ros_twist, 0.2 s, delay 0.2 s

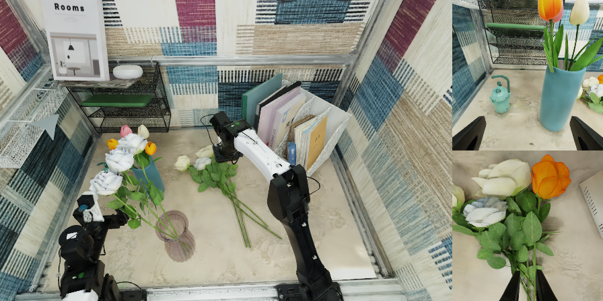R 462 -55 132, 31 11 -94, 23 -97 -3, 19. L 265 324 197, 100 1 -10, 1 -100 1, 92. Camera -109 -34 886, 63 -3 -78, -4 -100 0

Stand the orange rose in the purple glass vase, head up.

right_twist: {linear: {x: 0.018, y: -0.011, z: -0.017}, angular: {x: -0.04, y: 0.04, z: -0.03}}
right_gripper: {position: 0.019}
left_twist: {linear: {x: 0.000, y: 0.000, z: 0.000}, angular: {x: 0.00, y: 0.00, z: 0.00}}
left_gripper: {position: 0.092}
